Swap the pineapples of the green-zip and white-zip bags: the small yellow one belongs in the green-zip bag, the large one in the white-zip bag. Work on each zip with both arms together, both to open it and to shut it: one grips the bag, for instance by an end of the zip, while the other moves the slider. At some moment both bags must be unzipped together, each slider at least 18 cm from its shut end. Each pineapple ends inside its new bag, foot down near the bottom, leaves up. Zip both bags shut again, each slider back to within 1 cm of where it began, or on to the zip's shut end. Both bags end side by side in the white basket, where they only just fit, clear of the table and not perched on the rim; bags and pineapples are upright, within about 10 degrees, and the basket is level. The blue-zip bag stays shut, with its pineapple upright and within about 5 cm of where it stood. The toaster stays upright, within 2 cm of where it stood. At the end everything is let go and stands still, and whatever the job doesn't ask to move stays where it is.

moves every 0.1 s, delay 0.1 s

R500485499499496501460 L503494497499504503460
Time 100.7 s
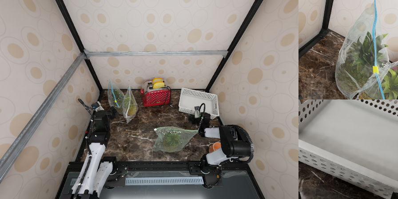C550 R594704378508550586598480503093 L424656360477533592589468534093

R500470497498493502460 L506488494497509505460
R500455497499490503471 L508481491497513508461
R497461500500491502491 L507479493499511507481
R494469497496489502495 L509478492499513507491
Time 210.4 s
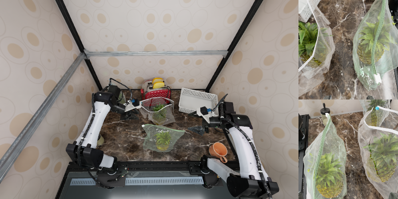C550 R553643329411539523525502597089 L479646340576565501502500400035

R495490527504494505500 L497498525501499494500
R494487529505493505500 L497496529502499493500
R493486538505492506500 L495497537502498492500
R494489530504493505500 L496499529502499493500
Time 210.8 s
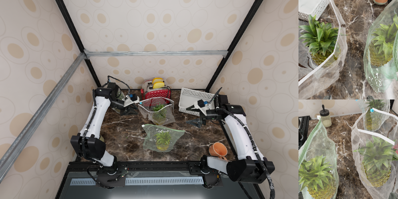C550 R552643340409538518520503598089 L477646349579562503505499400035

R495491529504494505500 L496499529502499493500
R494488530504493506500 L496497531503499493500
R494487536504492506500 L495496536503498493500
R495492528502493506500 L496499529502499494500
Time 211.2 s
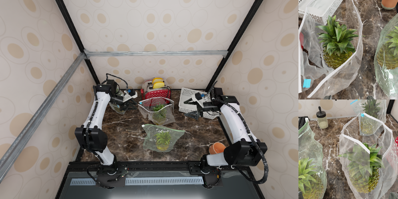C550 R552643350408537515516501599089 L476647358581559505507499400035

R495493520500494505500 L497499524501499494500
R494491514500495505500 L497498521501499494500
R494489514500495506500 L497497520502499494500
R495492512499495506500 L497499519501499495500
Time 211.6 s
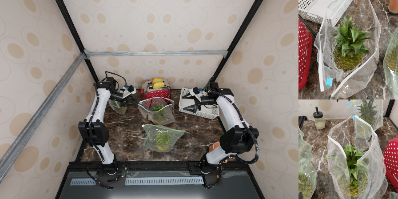C550 R551643361407536511512499599089 L474647367583555508510500400035

R496494509498496505500 L498500516501499496500
R496493507498496505500 L499499514501499496500
R495492504498496505500 L499499512501499496500
R495493504498496505500 L498499511500499496500
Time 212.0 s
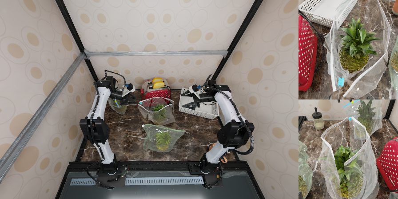C550 R551642366407535509509498600089 L473647371584553509511500401035

R495494504498497505500 L498499512500499496500
R496494504497497505500 L498500512500499496500
R496494502497497505500 L498500509499500497500
R496494500497498505500 L499500506499500497500
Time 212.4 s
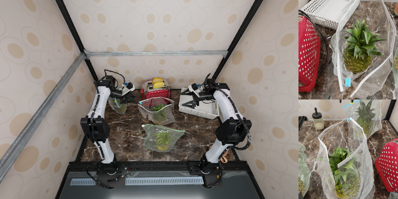C550 R551642369407535508508497600089 L473647373585552510511501401035

R496495497497498505500 L499500504
R496494496497498505500
R496494496497498505500
R496494496497498505500
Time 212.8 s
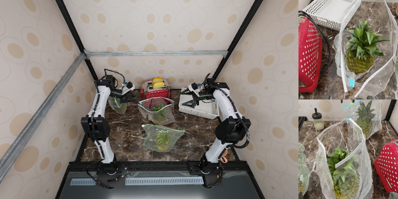C550 R551642369406534507507498600089 L473647375585552511512502401035

R497495498498499504500
R498497499499499502500
hold
hold
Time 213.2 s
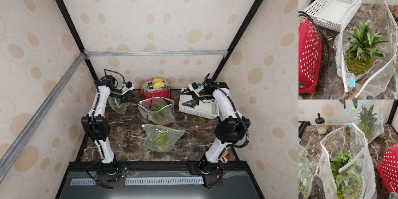C550 R550641368405531506506500600089 L473647375586550510512500401035

hold
hold
hold
R488508497502499500500
R476514494504499500500
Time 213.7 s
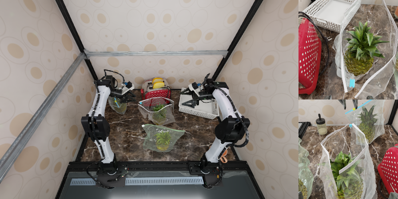C550 R550641368405531505505500600089 L473647375586550510511500401035

R471516493505498500500
R473508497508500499500
R479501505510502499500
R484503506508503499500
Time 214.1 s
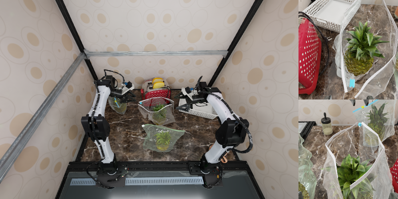C550 R540648365405530500500501600089 L473647375586550510511500401035

R487504508506504499500
R490504508505504498500
R492502507505505498500
R494500505506504497500
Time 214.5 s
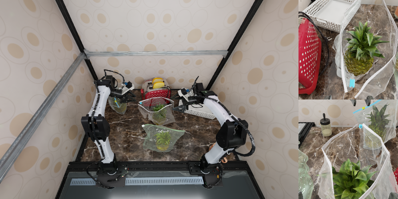C550 R535650365404529500500500600089 L473647375586550510511500401035

R495500504506504497500
R496499505506504497500
R496501504505504498500
R496500504504504498500
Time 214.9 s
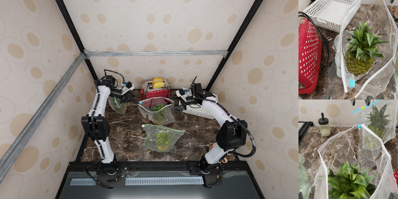C550 R532651366404529501500499600089 L473647375586550510511500401035

R498499503504504498500
R500496503505504498500
R502496503505504498500
R502496502505504498500
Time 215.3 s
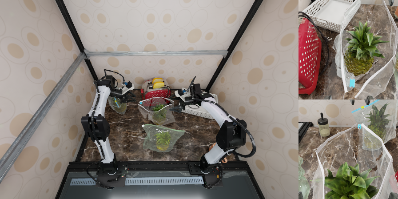C550 R531652366404529501501499600089 L473647375586550510511500401035

R503497502505503497500
R503497501505503497500
R502497501504503498500
R501497501503502499500
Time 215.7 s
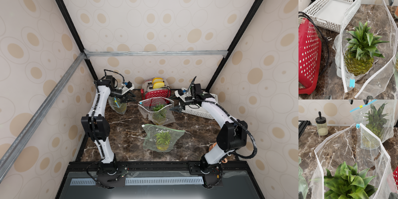C550 R531652366405530503502497600089 L473647375586550510511500401035

R501500502
R500501502
R500502501
R500502501
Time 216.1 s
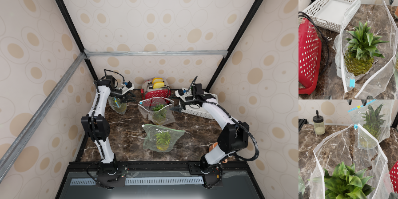C550 R531651366405531505504494600089 L473647375586550510511500401035

hold
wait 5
R500501501499500500460
R500502501499500500460
R500501501499500500460
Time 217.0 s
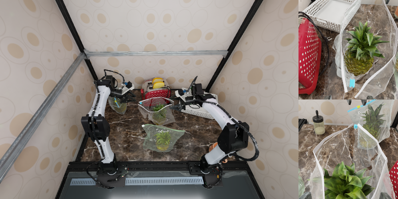C550 R531651366405531505504494600060 L473647375586550510511500401035

R500501500499500500460
R500501500500500500467
R500500500500500500486
R500500500500500500495
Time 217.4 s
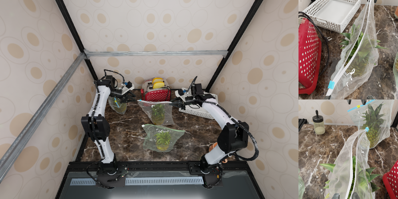C550 R531651367405531505504494600013 L473647375586550510511500401035

R500500500499500500495
R500500500499500500495
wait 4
R501499502500496500490 L496504499
R501498504500492500490 L493508499
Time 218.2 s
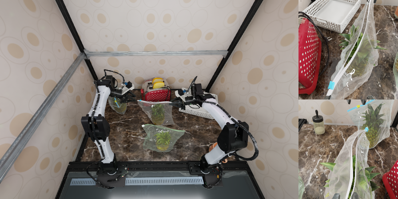C550 R531651367405531505504495600012 L473647375586550510512500401035

R501498504500490500490 L491510498
R502499499500489501490 L492512497
R503499495501490501490 L494511496499502500500
R504497495501489501490 L497509495
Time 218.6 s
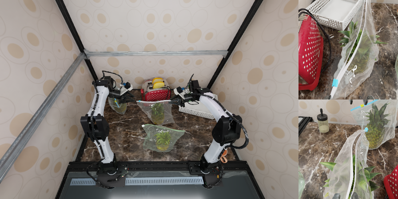C550 R530651371405532497495495600012 L470649376586550512512502401035

R504497497500487501490 L499507495
R505498498500486502490 L500507496
R505500494499489502490 L501507497497501499500
R505499489499493502504 L501507497497501499500
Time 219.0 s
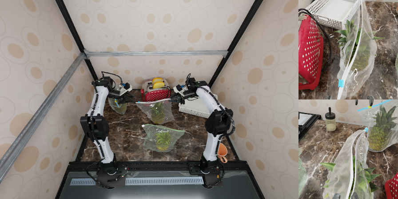C550 R531651374406533486484494598012 L469649375586550511511503401035

R504496487499496502500 L501507497497501499500
R503495489498498501490 L501506498
R502496493497499501490 L500504499
R502496494497499501504
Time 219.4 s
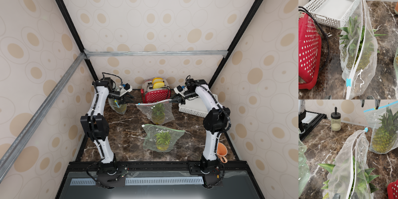C550 R531651372407532483479492597012 L469650375586550510511501401035

R502497496
R502499497497500501490
R501500498496500501490
R501501497497500500504
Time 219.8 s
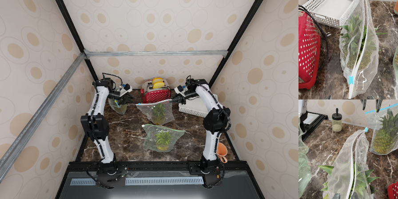C550 R532650371407532482478492597012 L469651374586550509510500401035

R500501497497500500500
R500500497497500500490
R500500497497500500490
R500500497497500500504
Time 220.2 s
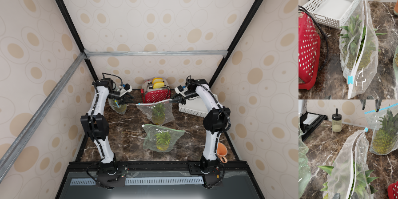C550 R532651371407531482479492597012 L469651374586550509510500401035

R500500497497500500500
R500500497497500500500
R500500497497500500490
R500500497 L509509500500505500500
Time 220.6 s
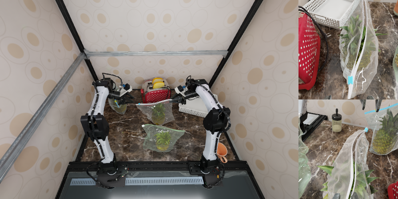C550 R532651371407531482479492597012 L469651374586550509510500401035

R500500497497500500504 L515517500500510500500
R500500497 L519522500500513501500
R500500497497500500490 L519519500501513501500
R500500497 L516511499503509501500
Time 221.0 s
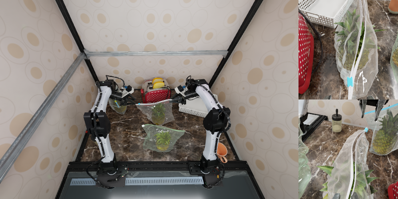C550 R532650371407531482479492597012 L471656375587550503505498400035

R500501497498500499504 L513505498504505501500
R500500497 L511503498504503501500
R500500498 L510505499504502501500
R501500498498500499490 L509502499504501501500
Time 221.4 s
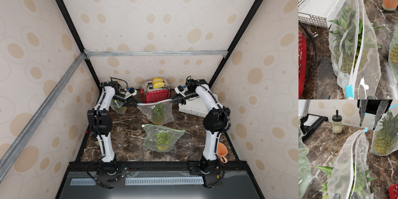C550 R532651371406530482479493597012 L475661375587549496497497400035

R501500498 L509501500504500501500
R501500498498500499504 L508496499504500501500
R500500498 L508493499505500501500
R500500498499500499490 L507492499505500500500
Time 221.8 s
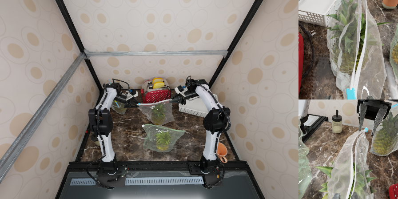C550 R532651371406530482479493597012 L477665375587550495497496400035

R501500498 L506491498505500500500
R501500498499500499504 L505490498505500500500
R501500498 L505488498505500500500
R500500498 L505487498505500501500
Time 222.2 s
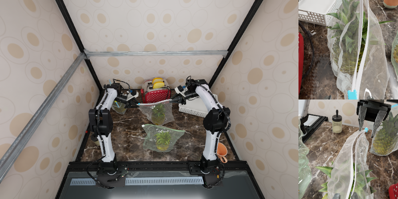C550 R532651371406530482479493597012 L478666375587550496497496400035

R501500498498500499490 L505487498504501501500
R501500498 L504487497504501501500
R501500498499500499504 L503488498504500501500
R500500498 L501490499503500501500
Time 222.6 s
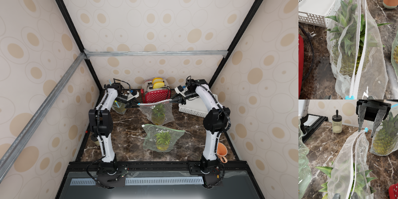C550 R532651371406530482479493597012 L479666375587550496496497400035

R501500498499500499490 L500494501
R501500498
R501500498498500499504 L499503501
R500500498 L499504500
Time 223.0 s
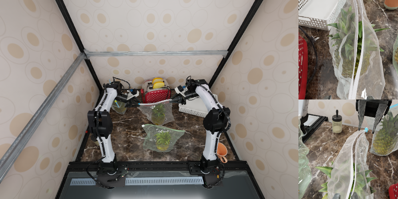C550 R532651371406530482479493597012 L479662374587550498496502400035

R500500498 L499504500
R501500498499500499490 L500504500
R501501498 L499504500
R501501498499500499504 L500504500
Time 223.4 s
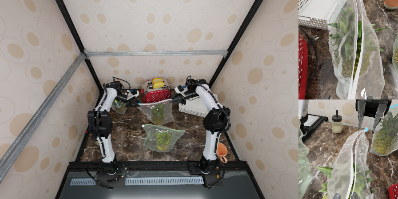C550 R532650371406530482479493597012 L479662374587550498496501400035

R500501498 L500504501
R500501498499500499490 L500504501
R501501498 L500503501
R501501498499500499504 L500503501499500500473
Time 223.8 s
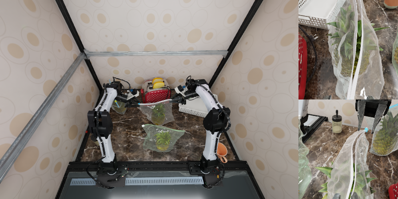C550 R532650371406530482479493597012 L479662374586550497496501400035

R501501498 L500503501500500500473
R500501498498500499490 L500502501500500499488
R501500498
R501500498499500499504
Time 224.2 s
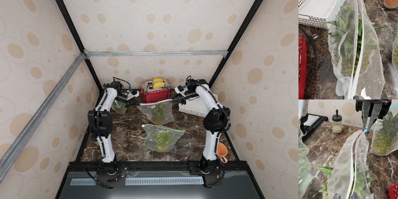C550 R532650371407531482479493597012 L479663374586550497496500400009

R501500498
R500500498499500500490
R500500498
R500500498498500500504
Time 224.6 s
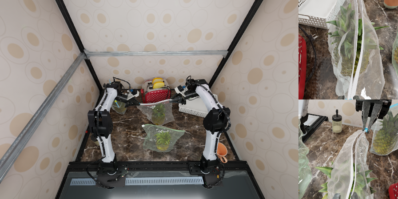C550 R532650371407531482479493597012 L479663374586550497496500400009

R500500498
R501500498
R500500498499500500490
R500500498
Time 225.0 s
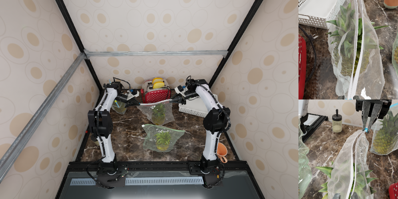C550 R532651371407531482479493597012 L479663374586550497496500400009

R500499498499500500504
R500499498
R500499498
R500499498499500500490
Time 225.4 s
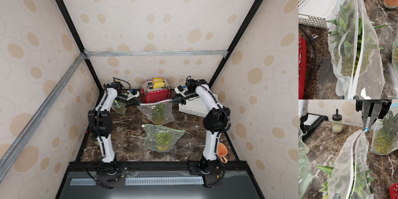C550 R532651371407531482479493597012 L479663374586550497496500400009

R501499498
R501499498499500500504
R500499498 L508496499
R500499498 L516494499
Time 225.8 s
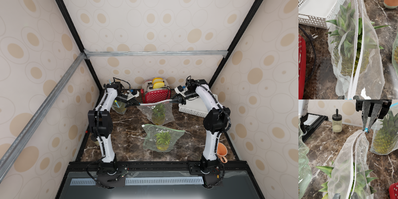C550 R532651371407531482479493598012 L479663374586550497496500400009

R500499498499500500490 L529490499
R500498499 L539485498
R499497498499500501504 L533485498
R498495498 L534481497
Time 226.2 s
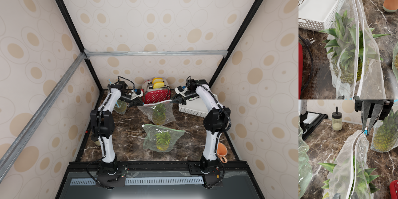C550 R533652371407533482479494598012 L487663374587549495495498400009

R498495498 L536479497503498501500
R498495499500500502490 L531480498503498501500
R498495499 L534479498503498501500
R498495499500500502504 L537478498503498501500
